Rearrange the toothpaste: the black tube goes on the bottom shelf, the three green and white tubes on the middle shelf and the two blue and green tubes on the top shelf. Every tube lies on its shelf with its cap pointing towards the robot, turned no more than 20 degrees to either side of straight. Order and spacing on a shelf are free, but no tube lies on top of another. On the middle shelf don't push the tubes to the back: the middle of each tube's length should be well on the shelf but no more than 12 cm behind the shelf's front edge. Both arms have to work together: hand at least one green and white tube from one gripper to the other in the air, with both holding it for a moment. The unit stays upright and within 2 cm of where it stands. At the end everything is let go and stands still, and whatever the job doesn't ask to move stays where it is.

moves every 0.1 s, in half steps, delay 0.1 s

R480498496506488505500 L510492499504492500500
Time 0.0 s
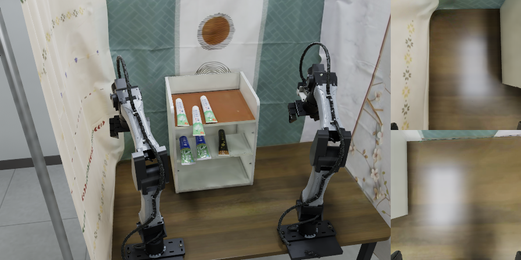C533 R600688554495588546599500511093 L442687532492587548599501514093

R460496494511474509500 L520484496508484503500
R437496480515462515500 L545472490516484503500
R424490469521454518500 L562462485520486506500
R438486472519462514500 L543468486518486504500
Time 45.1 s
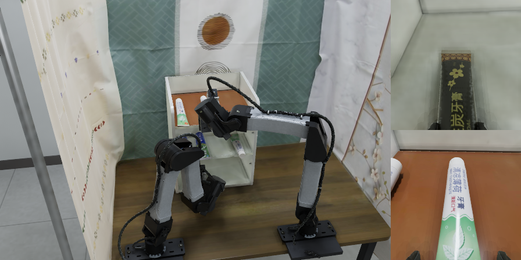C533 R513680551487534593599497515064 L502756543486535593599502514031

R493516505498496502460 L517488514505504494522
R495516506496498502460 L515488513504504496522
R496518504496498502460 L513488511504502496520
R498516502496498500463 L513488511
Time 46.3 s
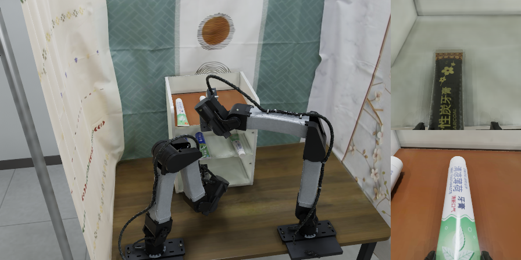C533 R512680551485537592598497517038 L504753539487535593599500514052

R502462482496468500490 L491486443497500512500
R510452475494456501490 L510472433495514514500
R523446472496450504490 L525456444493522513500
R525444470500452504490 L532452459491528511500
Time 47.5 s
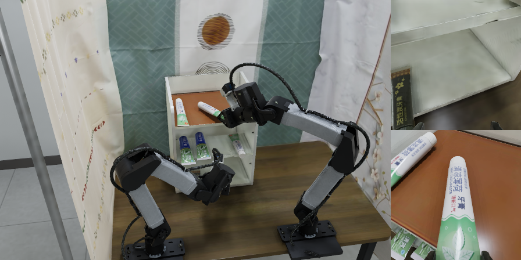C533 R525675544447547570579498562038 L524730527525540588596500473052

R523438468513464515490 L543452492493544507500
R533444465513460515490 L545440494493552505536
R536440457515458515490 L545428494494556501536
R529440448517454518490 L535432489494560501519
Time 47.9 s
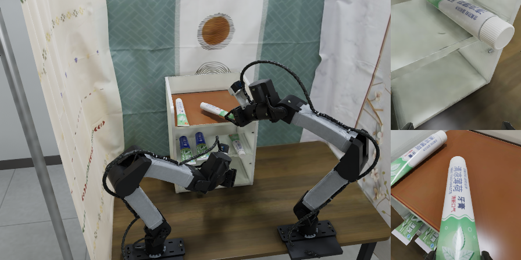C533 R532673541434546559567501574038 L529720529544542579588500452087

R523444444517452516490 L529440485494564501500
R523452442517450516490 L514450479496566502500
R522456438519450516490 L502454476496568500500
R522464432521448516490 L481464460496568500500
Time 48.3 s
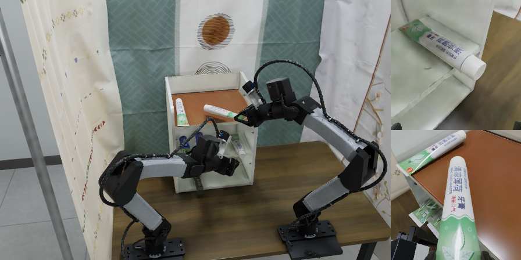C533 R538672535422543545552504585038 L528712531562544566573499432088

R520468428523446514490 L471468447496568498500
R518480429525444514490 L463472424498568496500
R514494431525444512490 L462472410501568494500
R505492440523454510490 L477478416501556494500
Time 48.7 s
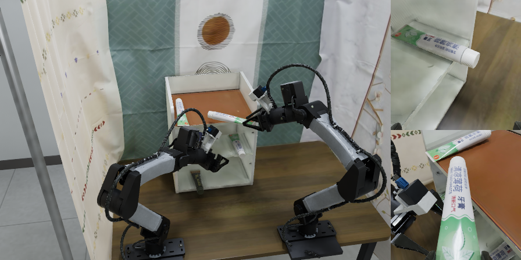C533 R543676528413540529534504594038 L518708527576543550555498417088

R503508448521460508490 L481482424503548492500
R504522454519464508490 L476484434503540492500
R507528464518470506490 L473484445505532492500
R503524468516474505490 L478486452503528492500
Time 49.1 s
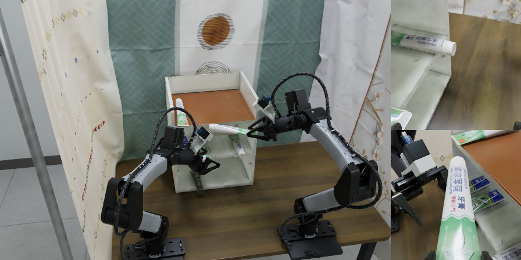C533 R545683524410539518522504597038 L513706521582540541545499411088

R499516470515474507490 L488488455503526492500
R499516468515476507490 L492492457501526494500
R497512468515476507490 L496490457503526492500
R495510467517476508490 L498490456503526492500
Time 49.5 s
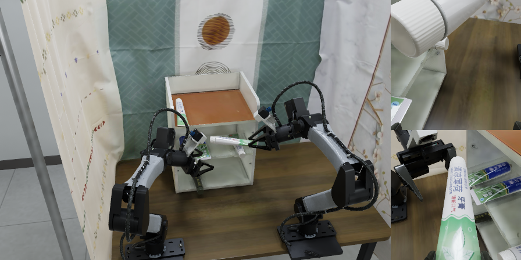C533 R546691521408539509513506599038 L510707518586538534537499407088

R495510467519476508490 L500488456503526492500
R497514470515478507490 L500488460501522492500
R496514474513480507490 L499488464501520492500
R496506478513482507490 L501488468501518492500
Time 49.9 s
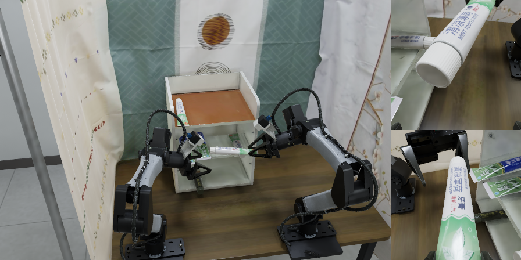C533 R545698517408539502504505600038 L508706515589536528530501405088

R496500482513484509490 L503488470501516492500
R495494484511486509490 L505488470499516492500
R495494486511486509490 L504488472499514492500
R495496486511486507490 L504490472499514492500
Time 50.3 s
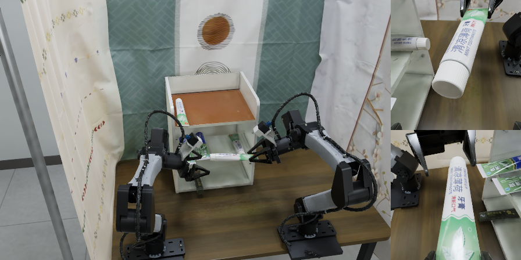C533 R545701515408538498499503600038 L508706513590535525526502403088

R495496486509486507490 L504490472499514492500
R495498484509488507490 L504490472497514492500
R493500483509488509490 L504490472497512492500
R493500483509488509490 L504488472497512492500
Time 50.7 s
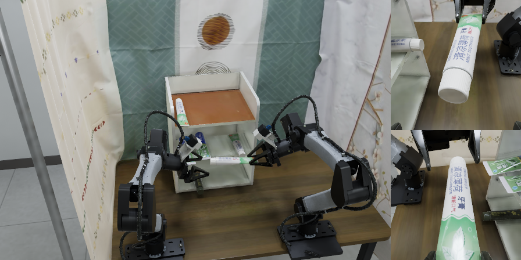C533 R546706514408538494495505600038 L508707511592534521522502402088

R493496487509486509490 L504488472497512492500
R493492489511486509490 L504488472497512492500
R493494489509488509490 L504488474497512492500
R493496485507488509490 L504488476497510492500
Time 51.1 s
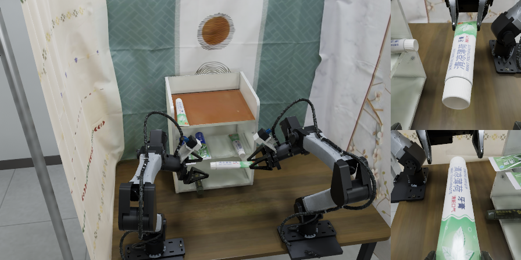C533 R545707513408538491492503600038 L508707509592533518519502402088

R493496485507488509490 L506488476497510492500
R493494487507488509490 L506488476497510492500
R493492487507488509490 L506488476497510492500
R493488487507490509490 L506488478495508492500
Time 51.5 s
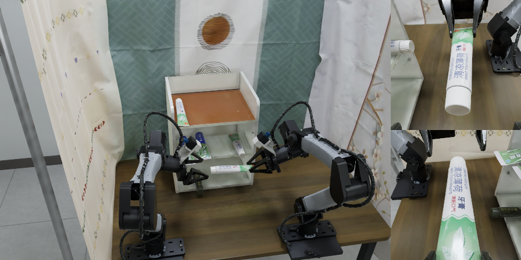C533 R545711512408538489489504599038 L508707508593533516516503401088

R493484489505492508490 L504488482495506492500
R493480489505492508490 L503486484495506492500
R493476491507492509490 L503488484495506493500
R493476491507492509490 L505488484495506493500
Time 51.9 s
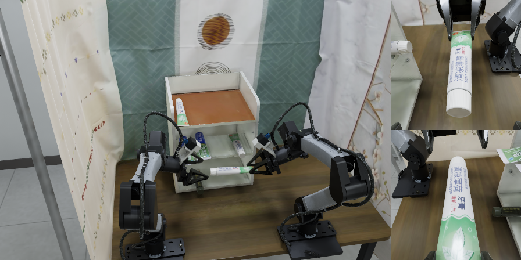C533 R545712512408538488489504599038 L508707508593532515515502401088

R493476491507494507490 L505488486497504494500
R495478493505494507490 L503492490
R496480498506498505490 L503494492
R498482500506498505490 L500498496
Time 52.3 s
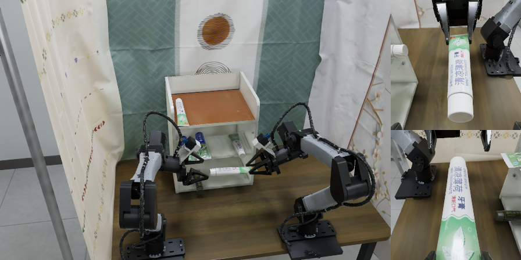C533 R545710511408536486486503599038 L508706507595530513514500401088

R498488502
R500494502
hold
hold
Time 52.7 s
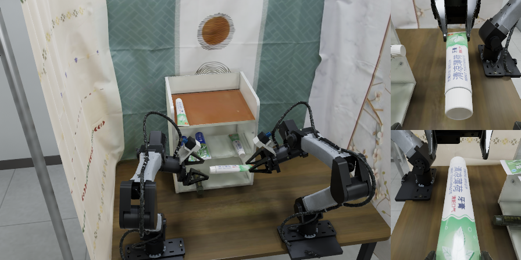C533 R545708511407535486485501599038 L508706506595530513513499401088

hold
hold
R485498507498506498490 L513500509496496502500
R469496513500508498490 L527502516490492501500
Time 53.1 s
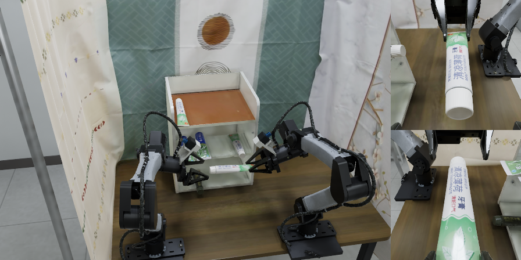C533 R543708510407534485484500599038 L509705506595529512513498401088

R461498511500508498490 L533506513490492501500
R465508511498510498490 L531518511490492503500
R471516509496510496490 L521524512490492503500
R475518508496508496490 L515522511494494503500
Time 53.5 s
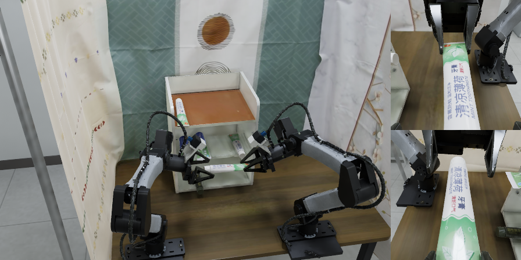C533 R538706508407533482482500598038 L514704505595528510512495401088

R485516511498508496490 L509522513496494504465
R493516515500510496490 L505522510497494506465
R497516516501510494490 L501522512499494506481
R499516514501510494490 L499522510499494506500
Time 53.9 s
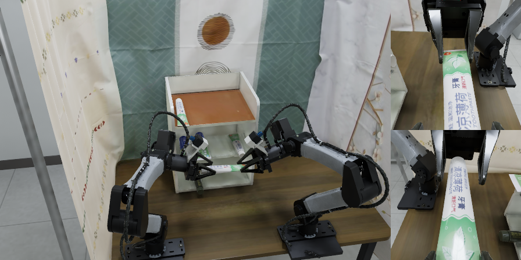C533 R536706508407533483482501598038 L515704505595528510513494401053

R499516512501508494490 L499522510500496504500
R499516512500508496490 L499522510500496504500
R499514510502506496490 L499518508500496504460
R499510506 L499512506500498504460
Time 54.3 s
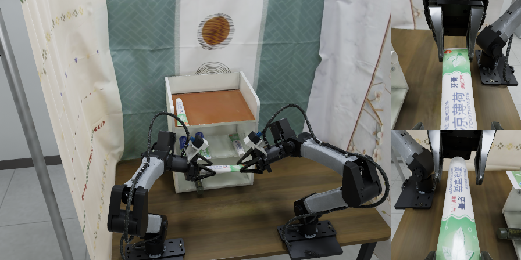C533 R536708509408535485484502599038 L515706506595530512514493401034

R500502504 L500504502502498502466
L500504502502498502472
R500502504 L500504502500498502472
R500500504 L500502502500498502472
